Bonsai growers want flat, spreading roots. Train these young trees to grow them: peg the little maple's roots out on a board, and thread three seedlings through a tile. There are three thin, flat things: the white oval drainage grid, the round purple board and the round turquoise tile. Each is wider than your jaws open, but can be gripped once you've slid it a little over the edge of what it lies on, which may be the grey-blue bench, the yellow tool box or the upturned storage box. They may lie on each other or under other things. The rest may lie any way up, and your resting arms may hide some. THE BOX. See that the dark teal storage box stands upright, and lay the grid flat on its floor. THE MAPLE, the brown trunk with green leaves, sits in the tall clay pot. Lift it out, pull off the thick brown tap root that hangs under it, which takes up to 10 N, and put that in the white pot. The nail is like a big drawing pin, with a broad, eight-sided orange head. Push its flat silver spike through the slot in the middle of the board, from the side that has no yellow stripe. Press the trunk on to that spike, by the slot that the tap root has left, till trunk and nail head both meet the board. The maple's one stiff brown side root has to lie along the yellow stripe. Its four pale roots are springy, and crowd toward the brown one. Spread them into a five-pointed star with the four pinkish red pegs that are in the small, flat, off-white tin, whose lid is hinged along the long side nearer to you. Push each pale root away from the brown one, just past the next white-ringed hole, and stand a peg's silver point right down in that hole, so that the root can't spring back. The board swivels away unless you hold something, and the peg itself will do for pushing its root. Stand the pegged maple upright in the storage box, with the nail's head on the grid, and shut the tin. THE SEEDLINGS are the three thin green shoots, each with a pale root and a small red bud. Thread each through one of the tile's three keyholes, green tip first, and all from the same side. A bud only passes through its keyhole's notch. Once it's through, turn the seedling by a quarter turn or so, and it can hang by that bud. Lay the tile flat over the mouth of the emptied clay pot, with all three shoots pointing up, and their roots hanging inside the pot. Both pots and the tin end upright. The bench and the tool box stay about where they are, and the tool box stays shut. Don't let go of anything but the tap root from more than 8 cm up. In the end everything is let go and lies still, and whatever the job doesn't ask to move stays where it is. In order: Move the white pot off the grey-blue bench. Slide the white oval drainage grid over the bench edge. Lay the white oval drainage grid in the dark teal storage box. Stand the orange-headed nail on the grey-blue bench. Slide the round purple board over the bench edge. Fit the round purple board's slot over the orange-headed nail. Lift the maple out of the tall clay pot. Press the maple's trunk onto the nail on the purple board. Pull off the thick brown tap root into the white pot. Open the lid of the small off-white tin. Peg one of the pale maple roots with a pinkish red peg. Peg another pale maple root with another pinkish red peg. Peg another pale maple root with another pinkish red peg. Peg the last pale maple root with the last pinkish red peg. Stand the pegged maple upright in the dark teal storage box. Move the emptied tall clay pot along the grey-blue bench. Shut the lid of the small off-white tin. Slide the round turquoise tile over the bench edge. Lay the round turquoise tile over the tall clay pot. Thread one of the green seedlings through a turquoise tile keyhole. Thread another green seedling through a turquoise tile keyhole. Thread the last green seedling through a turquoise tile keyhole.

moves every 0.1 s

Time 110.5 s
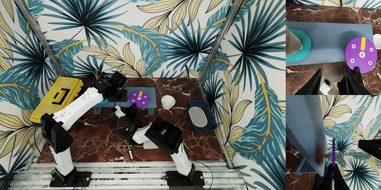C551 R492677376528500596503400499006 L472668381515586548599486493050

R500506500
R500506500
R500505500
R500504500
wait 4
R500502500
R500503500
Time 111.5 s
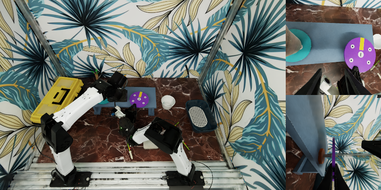C551 R492678376528500596502400499006 L472668381515586548599486493050

R500505500
R500506500
R501506500
R501506500
R501507499
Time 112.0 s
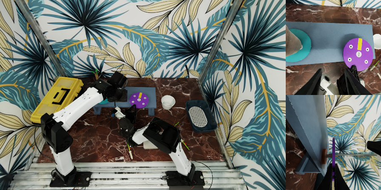C551 R492681376528500596502400500006 L472668381515586548599486493050

R501509499
R501510499
R501510499
R501509499
R501509499
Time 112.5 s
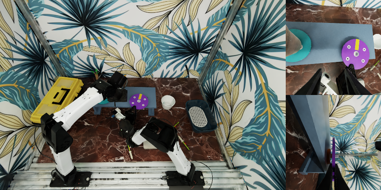C551 R492684377528500596502400500006 L472668381515586548599486493050

R502507499
R502504499
R502502499
R502501499
R502502499
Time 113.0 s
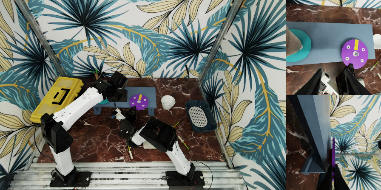C551 R492685376528500596502400499006 L472668381515586548599486493050

R501502500
hold
hold
hold
R500501500500500500519 L494498494501502499490
R501500500500500500519 L488497488503504498490
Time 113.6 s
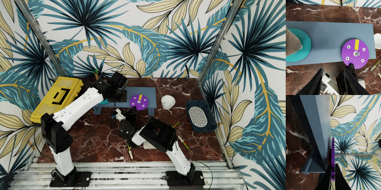C551 R492686376528500596502400499016 L471670380515587547599487492044

R500500496500500500515 L483494483504506497494
R499500493 L482483484507506495500
R497499489 L483475488510508493500
R496498487 L480477489511508493500
R496498486 L477481489511510493500
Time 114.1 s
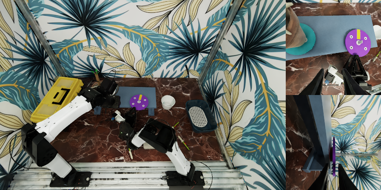C551 R491686373527500596501400499024 L463668370522584549597485482041

R497498485 L476482489511512492500
R496498480 L476480491513514491500
R495498475 L477478492514516491500
R496498481 L477476494515519490500
R499499490 L478475496516521490500
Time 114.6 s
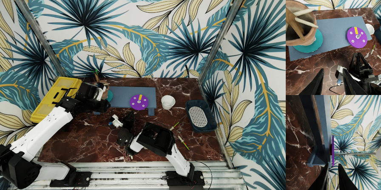C551 R488685366526499596502400499024 L450664366536576554592480467041

R503500497 L478475499517523490500
R503500499 L480475500518525490500
R503500500 L483475504519527490500
R502501501 L485474506519529489500
L489473511520530489500
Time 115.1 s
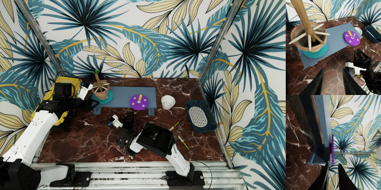C551 R489685365528499596502400499024 L437659368556562555580477445041

L491474515520530489500
L493472521520529489500
L493468523521528489500
L495468524520526489500
L496471522517525489500
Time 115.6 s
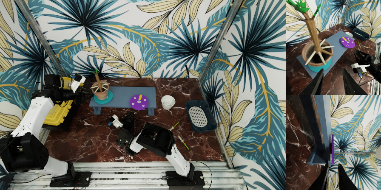C551 R489685365528500596502400499024 L431653380576546547559482421041

L497475522515523490500
L497477521513520490500
L498481518510517491500
L500483514508514491500
L500486505505510492500
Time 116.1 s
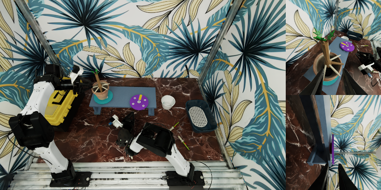C551 R489685365528500596502400499024 L430649392586536536541491409041

L500488503503508492500
L499488504502506493500
L498488508502506493500
L498492504501504494500
L499493502500504494500
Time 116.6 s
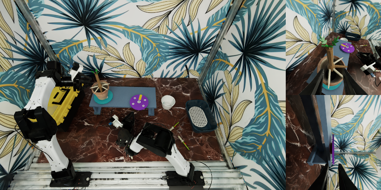C551 R489686365528500596502400499024 L430647396589532532535494407041

L499493501500503494500
L498491505500504493500
L498492506500504493500
L499493506500504493500
L499494501499503494500
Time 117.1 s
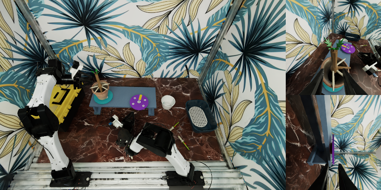C551 R489686365528500596502400499024 L430646399590531530533496406041

L499494498499502494500
L499493497499502494500
L499493497499502494500
L499493497499501494500
L499493498499501495500
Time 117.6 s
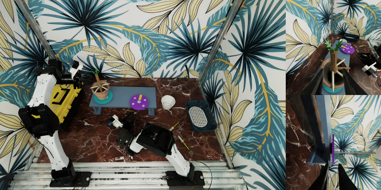C551 R489686365528500596502400499024 L430646399591529529531495405041

L499495498498501495500
L498497499498500497500
L498499500
hold
hold
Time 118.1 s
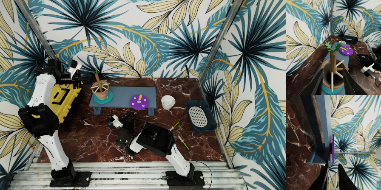C551 R489686365528500596502400499024 L430644398592526528531493405041

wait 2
L506501503
L513502505500499501500
L517504507
L519503505
L519495503505500504500
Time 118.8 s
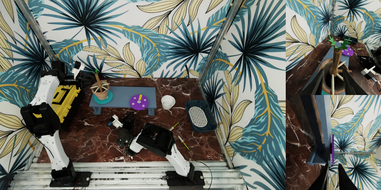C551 R489686365528500596502400499024 L433649401593526527531487406041

L513489501507499504500
L510488500507499504500
L510490499506498504500
L512491500506499504500
L514493500505499504500
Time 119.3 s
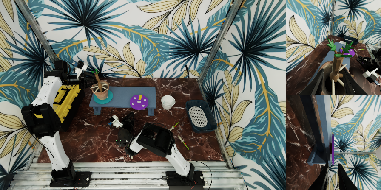C551 R489686365528500596502400499024 L436649402593526527531488406041

L513492500506499504500
L509492499506499504500
L506490498506499504500
L504488498506499504500
L504489497506499504500
L504489497506499504500
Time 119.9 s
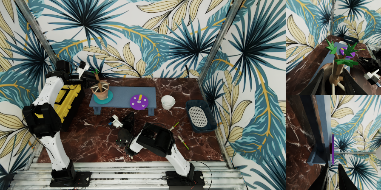C551 R489686365528500596502400499024 L438650402593526527531488406041

L504489497506499504500
L504489497506499503500
L503493498504499502500
L502499500
L500504502
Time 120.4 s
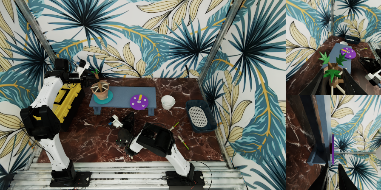C551 R489686365528500596502400499024 L439646401591527530532495406041

L500506502
L500504501
L500503501
L500502500
L500502500
L500502500
L500502500
L500502500
L500502500499501500460
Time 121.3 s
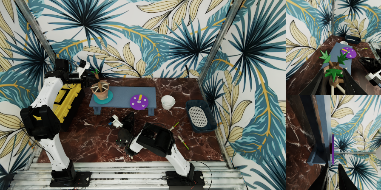C551 R489686365528500596502400499024 L439646402591528530533494406029

L500502500499501500460
L500502500499501500482
L500502501500500500486
L500502501500500500486
L500502501500500500486
L500492501
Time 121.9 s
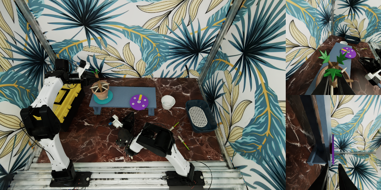C551 R489686365528500596502400499024 L439646401591528530533494406015

L499483501
L499482501501497500490
L500485499501494500490
L500491498501491500490
L499486497503490500490
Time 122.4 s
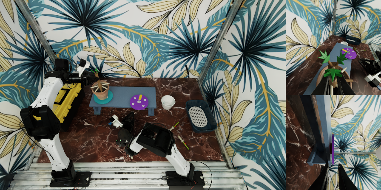C551 R489686365528500596502400499024 L439646402590528532536490407015

L499482498505489501490
L499482500505488501490
L499482502506487501490
L498482502506485501490
L497482503506484501490
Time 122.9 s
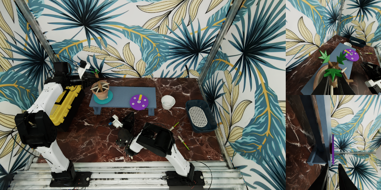C551 R489686365528500596502400499024 L439646401586529543547489413015

L496482504507483501490
L495483505507482501490
L495482505507481501490
L494482506507479501490
L492482506507478501490
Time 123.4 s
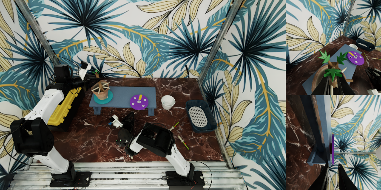C551 R489686365528500596502400499024 L440646401577531556562489422015

L491483506507477500490
L490483507507476500490
L489483507507475500490
L487483507507474500490
L486483506506472500490
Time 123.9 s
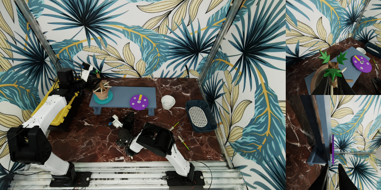C551 R489686365528500596502400499024 L441646400563532571577490437015

L484483506506471500490
L483484506506470500490
L481484505506469499490
L480484505506468499490
L478485504506467499490
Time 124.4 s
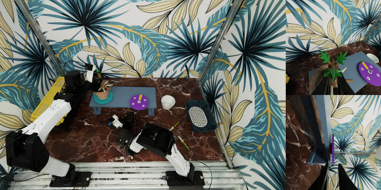C551 R489686365528500596502400499024 L442646401541533585591492459015

L477485504506467499490
L475485502506467499490
L474486501506466499490
L474486500506466498490
L475486499506467498490
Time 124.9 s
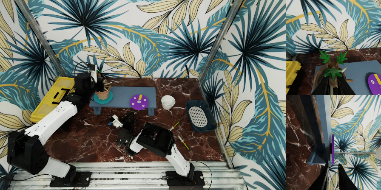C551 R489686365528500596502400499024 L440645401513532594599496488015

L477486499505468497490
L480486500505469497490
L480486501505469498490
L479487499505470498490
L479487498505471498490
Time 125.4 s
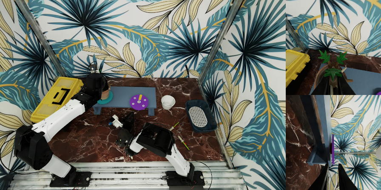C551 R489686365528500596502400499024 L440645401486532594599497516015

L480487496505472498490
L481487496505473498490
L483487495505474498490
L484487494506475498490
L485487494506481498490
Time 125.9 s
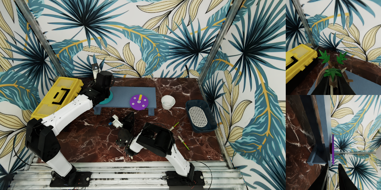C551 R489686365528500596502400499024 L438645402463531588592497539015

L486487493506486498490
L486487494505490498490
L489485496506492498490
L491485497506493498490
L492486498506494499490
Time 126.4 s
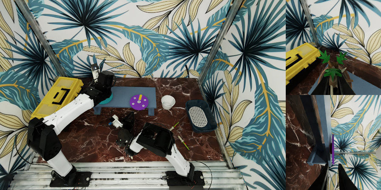C551 R489686365528500596502400499024 L436645401457531585589497546015

L493488498505495499490
L496491499504497499490
L498492499503499499490
L499493500
L500494500
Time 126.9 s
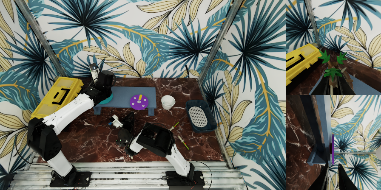C551 R489686365528500596502400499024 L435643400454528584587496549015

L500495500
L500496500
L500496499
L500497499
L500497499
L500497499
L500498499
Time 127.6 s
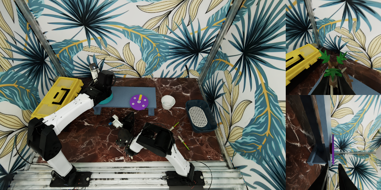C551 R489686365528500596502400499024 L435643400454528585587495549015

L500498499
hold
hold
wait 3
L500505500
L499508499
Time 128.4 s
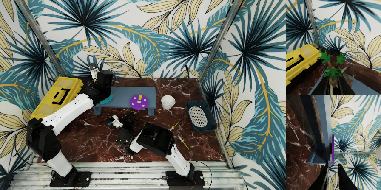C551 R489686365528500596502400499024 L435642400455527585587494548015

L499511499
L499515498
L499517499
L499517499
L499514499
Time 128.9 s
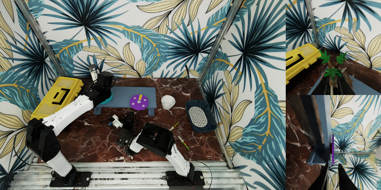C551 R489686365528500596502400499024 L435644400455527585587493548015

L499511499
L499509499499499500531
L499508499499499500531
L499508499499499501523
L499508499
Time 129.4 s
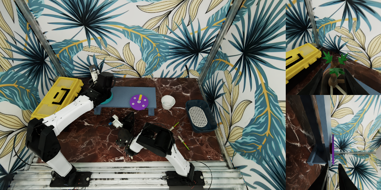C551 R489686365528500596502400499024 L435645400455527585587493548045

L499508499
L499508499
L502503493
L505500487
L508497484
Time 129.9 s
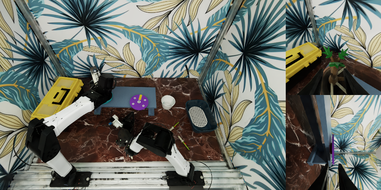C551 R489686365528500596502400499024 L436646398455527585587494548045

L505497486
L502498488
L500501489
L502502489
L503502488
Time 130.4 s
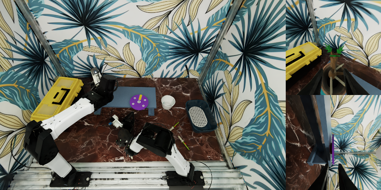C551 R489686365528500596502400499024 L438644395455526586587492548045

L502501488
L502501488
L500501491
L499503493
L498503496
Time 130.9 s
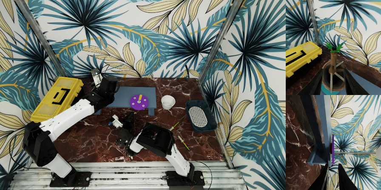C551 R489686365528500596502400499024 L439643392455526585587492548045

L498503496
L498503497
L499502497
L499502497
L500501498
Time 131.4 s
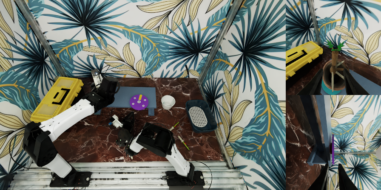C551 R489686365528500596502400499024 L439644391454527585587494549045

hold
hold
hold
hold
hold
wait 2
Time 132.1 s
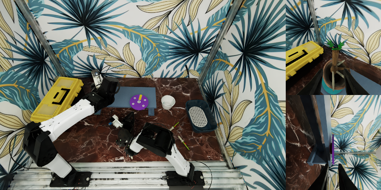C551 R489686365528500596502400499024 L439644391454527585587495549045

R508495495501498503516 L499499497500503500495
R515490490502497506516 L497499494500506500495
R524481487503495512509 L496500492500508500500
R526468487505492518500 L498500493500510500500
R524459492506490524500 L499501496499512500500
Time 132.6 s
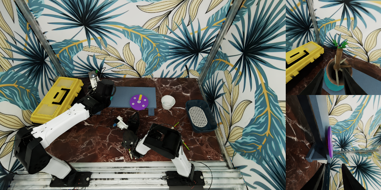C551 R497681361525500597511401497040 L437643387459527587590495544040

R521461495506488525500 L501502497499513501500
R516465501505487524500 L500502498499515501500
R515470506505486523500 L498501499499516501500
R510471512505486523500 L497500499499519501500
R506471516504485522500 L499499499499521501500
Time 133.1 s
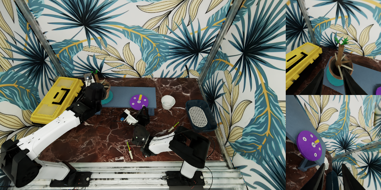C551 R505666363513498599543410492040 L434643383473529592596496529040

R500470521504484522500 L501499499500524501500
R496469525504484522500 L503499499500527502500
R489469530504484522500 L504500501500528502500
R483468533505485521500 L507499502500528502500
R483471528505487518500 L510499503500526502500
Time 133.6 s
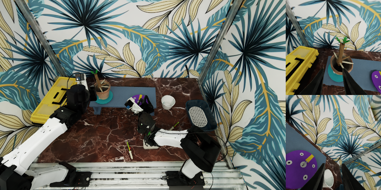C551 R506655375501494600566425494040 L430642381496530595600497505040

R486482517503490512500 L511500503500528502500
R489495507500492506500 L510501502500530502500
R492501502499494502500 L508500503500532503500
R495500501500496501500 L510500502500534503500
R498498501 L512500503499536503500
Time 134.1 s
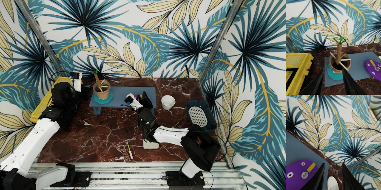C551 R503653378495492600572430498040 L427642382522532592597498478040

R499498501 L514498504499537502500
R500498501 L515495507500537502500
R500498500 L515497507500536502500
R500498500 L514498506500534501500
L512498505500532501500
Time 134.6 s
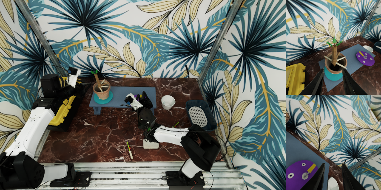C551 R502653378493492599572431499040 L427640387551535579584498446040

L510498505500530500500
L509498506500528500500
L508500506500526500500
L507502506500524499500
L505503505500521499500
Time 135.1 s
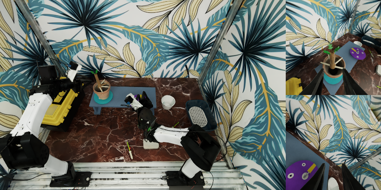C551 R502653378493492599572431499040 L429639392569537563568499426040

L504503504499519498500
L503502504499517498500
L502503504499515498500
L502504503499512497500
L501505503499512497500
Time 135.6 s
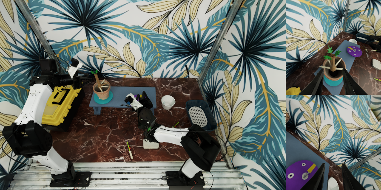C551 R502653378493492599572431499040 L430638394576538552556499417040

L501504505499511496500
L500503506499510496500
L499505503499508496500
L499505500498507496500
L499504499499505496500
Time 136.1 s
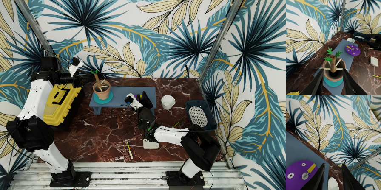C551 R502653378493492599572431499040 L430638396579539547551499414040

L499503501499505496500
L498503501499504495500
L499503502499503496500
L500502500500502497500
hold
